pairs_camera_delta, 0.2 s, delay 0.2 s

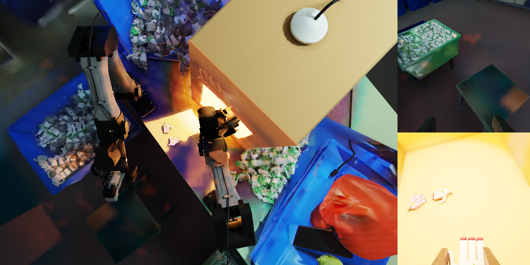R 136 -76 877, 58 -51 63, 59 80 11, 34. L -260 207 788, 3 93 37, -100 4 1, 54. Camera 974, 0 -7 -100

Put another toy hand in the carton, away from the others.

R: position x=+45 y=-36 z=+19 rotation rx=-0.8 ry=+0.3 rz=+5.2 grip=-5 | L: position x=+0 y=+0 z=+0 rotation rx=-0.1 ry=-0.1 rz=-0.1 grip=+1
